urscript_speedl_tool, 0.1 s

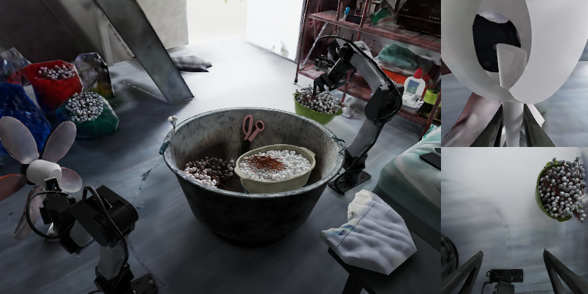R 449 630 1321, -24 88 40, 85 -1 52, 92. L -543 753 789, -58 4 82, 82 6 57, 27. Camera 935, 0 58 82, 100 0 0

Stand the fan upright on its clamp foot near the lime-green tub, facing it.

speedl(in_tool([0.000, 0.000, 0.000, 0.00, 0.00, 0.00]), a=5) # right
rq_move(0) # right
speedl(in_tool([0.031, 0.000, -0.008, 0.00, 0.00, 0.00]), a=5) # left
rq_move(255) # left
